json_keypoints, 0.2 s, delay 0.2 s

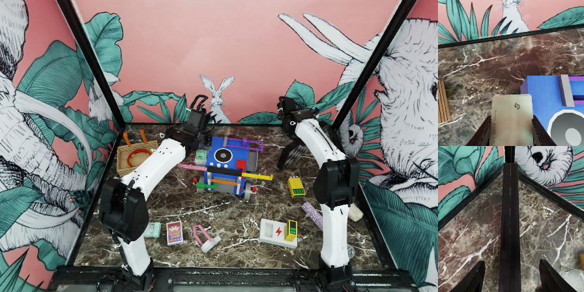R 524 -302 175, 42 -56 -72, -78 -62 2, 59. L 459 122 217, 68 -10 -73, -16 -99 -1, 39. Camera -122 55 888, 63 0 -77, 0 -100 1
{"right": {"points": [472.9, -235.3, 260.8, 554.7, -277.4, 174.2, 492.7, -326.4, 175.5]}, "left": {"points": [377.3, 133.9, 304.3, 454.2, 92.7, 216.7, 463.6, 151.2, 217.5]}}

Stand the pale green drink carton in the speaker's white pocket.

{"right": {"points": [473.1, -235.2, 260.8, 554.9, -277.3, 174.1, 492.5, -326.6, 175.6]}, "left": {"points": [376.4, 135.3, 304.9, 454.7, 98.7, 218.2, 462.5, 147.0, 218.6]}}
